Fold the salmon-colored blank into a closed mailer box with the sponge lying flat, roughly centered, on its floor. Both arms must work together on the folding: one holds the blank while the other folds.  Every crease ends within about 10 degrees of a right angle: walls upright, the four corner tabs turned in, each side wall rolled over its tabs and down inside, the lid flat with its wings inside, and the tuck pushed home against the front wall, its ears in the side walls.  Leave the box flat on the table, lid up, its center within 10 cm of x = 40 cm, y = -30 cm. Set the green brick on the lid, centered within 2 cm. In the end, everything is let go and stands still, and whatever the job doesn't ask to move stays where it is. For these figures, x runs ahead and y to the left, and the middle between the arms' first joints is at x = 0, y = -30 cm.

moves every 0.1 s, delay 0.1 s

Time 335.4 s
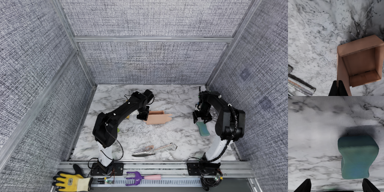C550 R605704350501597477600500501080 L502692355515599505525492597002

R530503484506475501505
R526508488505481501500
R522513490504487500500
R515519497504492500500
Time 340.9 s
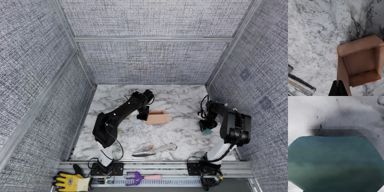C550 R616715344504598481597500523052 L502692355515599505525492597002

R487456505
R487465502
R491475499
R495485497
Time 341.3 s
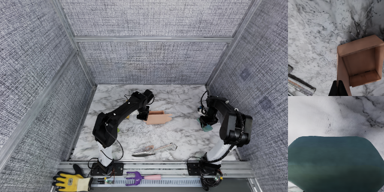C550 R613707346505598481597500524052 L502692355515599505525492597002

R496488498
R497488501502502500490
R497489502503502500490
R498490503503501500490
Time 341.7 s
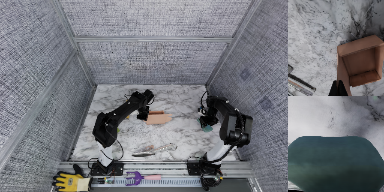C550 R613706345504598479597501522052 L502692355515599505525492597002

R498492503
R498496502
R498500501
hold
